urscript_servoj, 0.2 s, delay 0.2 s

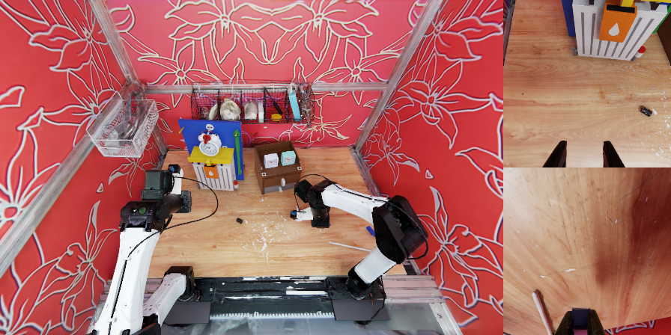R joints 31 93 58 -62 17 -48, 235 -226 65, 6 -33 -94, 98 -17 12, 13. L joints -1 51 66 -65 0 -1, 230 301 270, 65 -1 -76, 0 -100 1, 29. Camera -153 63 862, 66 0 -75, -1 -100 -1
servoj([0.5431, 1.6264, 1.0195, -1.0783, 0.3054, -0.8369]) # right
rq_move(219) # right
servoj([-0.0165, 0.8899, 1.1489, -1.1324, -0.0083, -0.0133]) # left
rq_move(176) # left

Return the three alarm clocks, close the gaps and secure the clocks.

servoj([0.5388, 1.5427, 1.0409, -0.9143, 0.2693, -0.6249]) # right
rq_move(255) # right
rq_move(174) # left
